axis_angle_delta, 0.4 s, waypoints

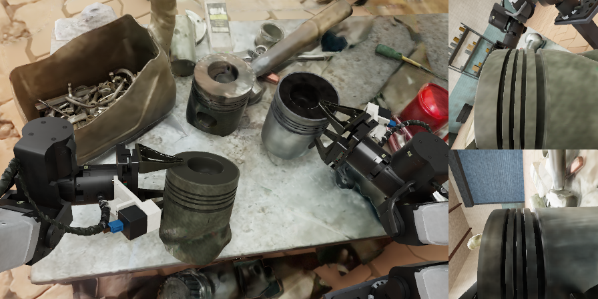R 330 -263 154, 90 42 -9, -9 -2 -100, 60. L 263 20 149, -7 -98 -16, -57 17 -80, 59. Camera 62 63 634, 43 -24 -87, -26 -96 14

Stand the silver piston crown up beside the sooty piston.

right position: -4.5 5.8 0.8; rotation: -0.02 -0.16 0.99 26.7; gripper: 1.9
left position: -0.4 5.2 -0.1; rotation: -0.16 -0.97 0.17 25.2; gripper: 1.9
